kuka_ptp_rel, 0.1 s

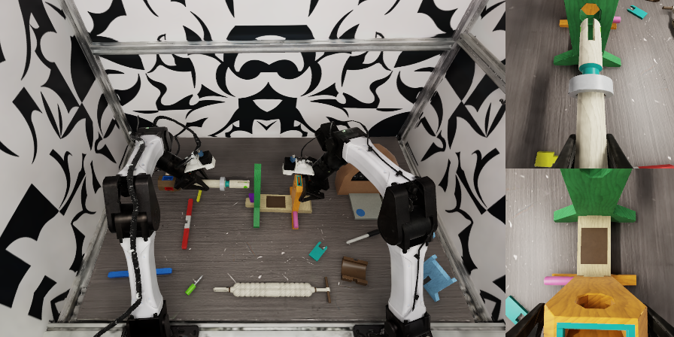R joints 17 124 110 -68 -28 -69, 409 -95 127, -1 49 -87, 100 -2 -3, 86. L joints 5 129 114 -81 44 98, 421 213 132, -5 -71 -70, -100 3 4, 26. Camera -126 59 882, 63 0 -78, 0 -100 0

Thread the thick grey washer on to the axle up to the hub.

R: PTP_REL {A1 0.11, A2 0.35, A3 0.08, A4 0.18, A5 -0.09, A6 -0.03}
R: GRIP(86.6)
L: GRIP(12.3)
